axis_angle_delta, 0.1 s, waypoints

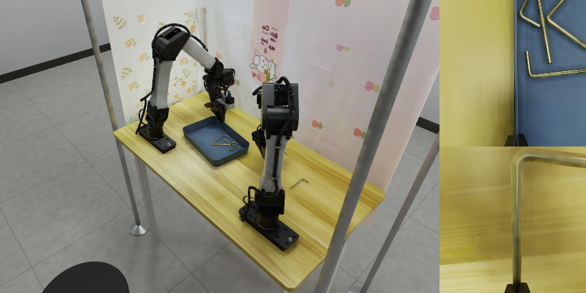R 194 -124 75, -4 -4 -100, -10 -99 4, 4. L 262 185 45, -16 -55 -82, -99 14 10, 2. Camera -574 -718 890, 52 58 -63, 74 -67 0

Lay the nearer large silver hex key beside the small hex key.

right position: 3.1 -4.4 -0.5; rotation: 0.40 -0.56 0.73 10.7; gripper: 0.0
left position: 0.0 0.0 0.1; rotation: 0.36 -0.13 0.93 0.4; gripper: 0.0
